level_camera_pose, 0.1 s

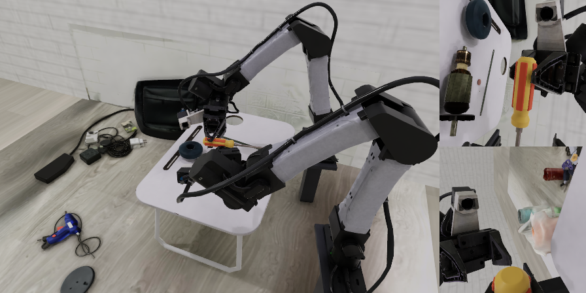R -24 528 704, -16 29 -94, 3 96 29, 23. L 7 516 609, -15 29 94, -4 -96 29, 56. Camera 679, 0 61 79, 100 0 0
R494632426484529406503596529023 L502629402485529594496404529056

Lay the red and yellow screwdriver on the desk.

R495633425487526404506597525000 L504629404489527596495404526054
